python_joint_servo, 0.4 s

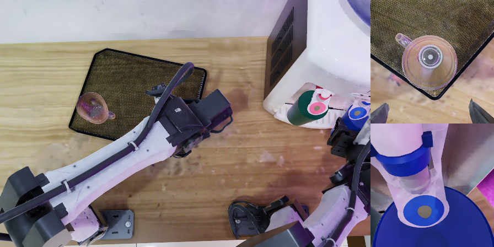R joints -61 56 21 -1 -35 -25, 218 -429 118, 82 -32 -47, -33 -94 5, 68. L joints -55 93 74 -69 -15 -76, 206 14 120, 24 11 -96, 37 -93 -1, 91. Camera 32 -7 808, 28 -1 -96, -3 -100 0
right.servo_j([-1.071, 0.969, 0.360, -0.009, -0.602, -0.436])
right.gripper.move(0.068)
left.servo_j([-0.953, 1.616, 1.298, -1.203, -0.255, -1.321])
left.gripper.move(0.091)

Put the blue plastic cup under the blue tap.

right.servo_j([-1.045, 1.039, 0.259, 0.224, -0.649, -0.326])
right.gripper.move(0.027)
